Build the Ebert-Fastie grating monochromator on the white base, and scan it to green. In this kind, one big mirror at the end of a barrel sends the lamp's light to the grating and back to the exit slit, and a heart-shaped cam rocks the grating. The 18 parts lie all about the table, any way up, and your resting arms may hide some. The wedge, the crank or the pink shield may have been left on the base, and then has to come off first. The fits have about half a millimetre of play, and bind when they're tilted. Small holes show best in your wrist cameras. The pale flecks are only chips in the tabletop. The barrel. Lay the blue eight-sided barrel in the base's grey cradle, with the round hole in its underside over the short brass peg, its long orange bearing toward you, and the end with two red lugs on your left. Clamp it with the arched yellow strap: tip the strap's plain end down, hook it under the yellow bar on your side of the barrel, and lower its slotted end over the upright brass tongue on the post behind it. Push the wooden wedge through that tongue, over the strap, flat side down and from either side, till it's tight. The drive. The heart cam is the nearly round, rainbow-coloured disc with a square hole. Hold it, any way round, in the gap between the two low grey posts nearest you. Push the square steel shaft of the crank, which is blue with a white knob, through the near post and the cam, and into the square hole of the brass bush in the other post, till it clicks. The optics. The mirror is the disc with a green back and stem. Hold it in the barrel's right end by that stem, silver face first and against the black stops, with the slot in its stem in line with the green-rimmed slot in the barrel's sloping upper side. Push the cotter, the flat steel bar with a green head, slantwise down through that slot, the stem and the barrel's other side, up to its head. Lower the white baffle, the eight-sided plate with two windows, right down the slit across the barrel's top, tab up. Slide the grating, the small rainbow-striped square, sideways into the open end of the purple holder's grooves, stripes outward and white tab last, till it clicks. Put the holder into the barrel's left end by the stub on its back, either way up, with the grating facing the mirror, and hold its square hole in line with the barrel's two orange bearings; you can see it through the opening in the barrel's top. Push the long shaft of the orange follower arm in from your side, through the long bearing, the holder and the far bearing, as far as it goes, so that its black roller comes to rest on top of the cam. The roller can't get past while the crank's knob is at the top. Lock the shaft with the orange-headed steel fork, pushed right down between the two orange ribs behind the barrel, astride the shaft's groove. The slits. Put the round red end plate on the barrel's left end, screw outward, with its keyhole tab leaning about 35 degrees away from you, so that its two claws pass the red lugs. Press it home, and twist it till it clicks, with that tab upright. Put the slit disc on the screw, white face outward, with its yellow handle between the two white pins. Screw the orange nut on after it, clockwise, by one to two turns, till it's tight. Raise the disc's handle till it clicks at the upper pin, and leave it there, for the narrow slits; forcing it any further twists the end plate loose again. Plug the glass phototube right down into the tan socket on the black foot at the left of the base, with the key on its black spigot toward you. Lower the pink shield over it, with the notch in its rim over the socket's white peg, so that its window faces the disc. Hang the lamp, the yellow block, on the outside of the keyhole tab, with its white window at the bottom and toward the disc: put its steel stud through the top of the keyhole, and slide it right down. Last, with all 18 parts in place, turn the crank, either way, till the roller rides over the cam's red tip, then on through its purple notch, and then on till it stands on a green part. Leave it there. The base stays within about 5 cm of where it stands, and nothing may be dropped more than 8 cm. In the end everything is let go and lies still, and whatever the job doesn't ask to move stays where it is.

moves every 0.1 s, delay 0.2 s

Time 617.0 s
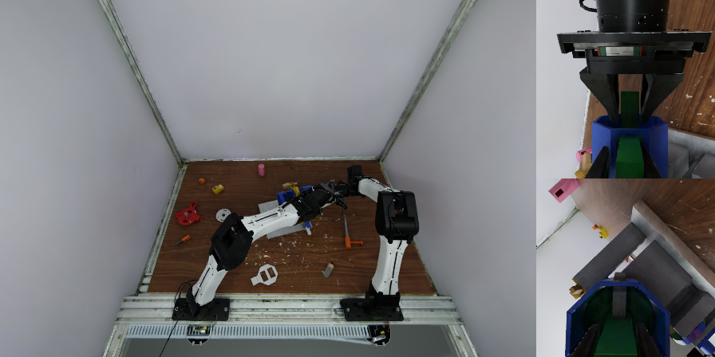C550 R549699392408537509521570431032 L547690382528560575517573434025

L510497491499503497500
L510497491498503497500
L510496491498503497500
L510496491498503497500
L510496491499503497500
L510496491499503497500
L510497491498503497500
L510496491498503497500
L510496491498503497500
L510496491498503497500
L510496491498503497500
R507495496 L509490484498503497500
R514489492 L508483476499503497500
R520484488 L505477471499502497500
R522479486 L503471466499502497500
R520478493504499498500 L496470456494501496500
R518479499506498496500 L488473450490500495500
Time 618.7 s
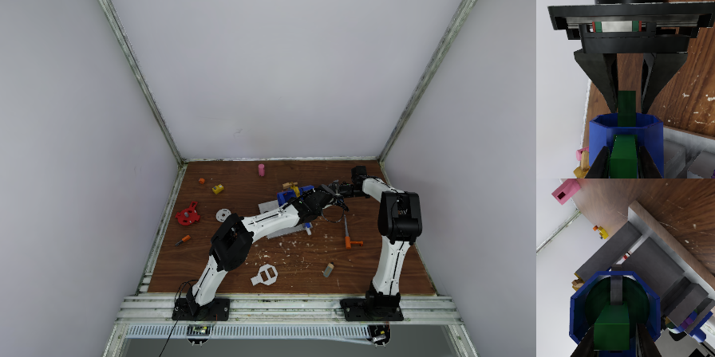C550 R554697390408538511520569430032 L547690379527561574517573434025

R514483502507498495500 L485480453488499496500
R514486506508499492500 L480493452484498496500
R514490509508500490500 L478504452481497496500
R513491511508500490500 L478510453480497497500
